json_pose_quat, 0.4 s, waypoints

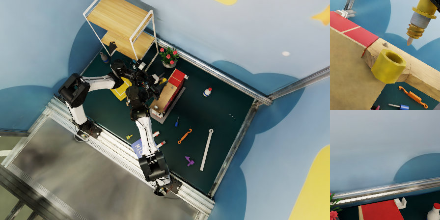R 437 -15 290, 96 -29 -5, -29 -96 4, 22. L 428 74 186, 20 -98 1, -87 -17 46, 39. Camera 183 -180 1007, 18 11 -98, 53 -84 1
{"right": {"position": [0.437, -0.015, 0.290], "rotation": [0.117, 0.718, -0.092, 0.680], "gripper": 0.022}, "left": {"position": [0.428, 0.074, 0.186], "rotation": [0.568, 0.636, -0.302, 0.427], "gripper": 0.039}}

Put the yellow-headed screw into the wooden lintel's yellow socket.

{"right": {"position": [0.435, 0.001, 0.296], "rotation": [0.094, 0.700, -0.095, 0.702], "gripper": 0.000}, "left": {"position": [0.428, 0.074, 0.187], "rotation": [0.567, 0.636, -0.302, 0.427], "gripper": 0.040}}
